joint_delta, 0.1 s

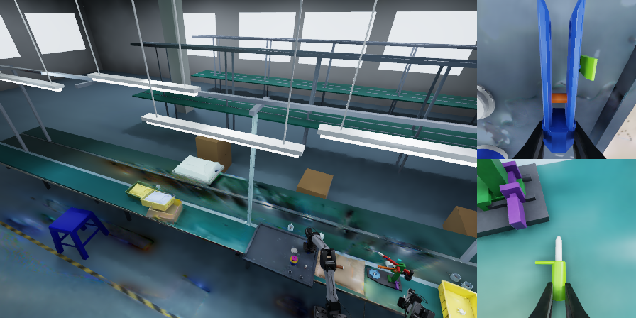R joints -28 69 11 11 -6 -7, 251 -304 25, 65 -21 -73, -32 -95 -1, 14. L joints 23 132 113 -64 3 16, 439 378 56, 11 1 -99, 11 -99 1, 29. Camera -861 589 1754, 80 25 -54, 30 -95 0

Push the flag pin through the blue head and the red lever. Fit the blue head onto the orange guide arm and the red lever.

R489460531464449514486 L474457513480572528471
